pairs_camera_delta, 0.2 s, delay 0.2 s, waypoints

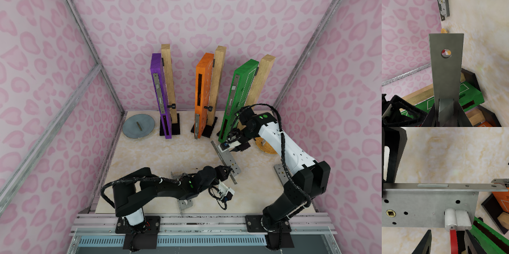R 193 100 793, -39 52 76, -46 -83 32, 38. L 181 208 776, 80 -22 56, -40 50 77, 20. Camera 883, 0 -63 -78

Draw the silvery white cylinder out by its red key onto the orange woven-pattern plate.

R: position x=-1 y=-4 z=-3 rotation rx=+1.3 ry=-0.2 rz=+0.7 grip=-38 | L: position x=+0 y=+0 z=+1 rotation rx=-0.3 ry=-0.2 rz=-0.1 grip=-20
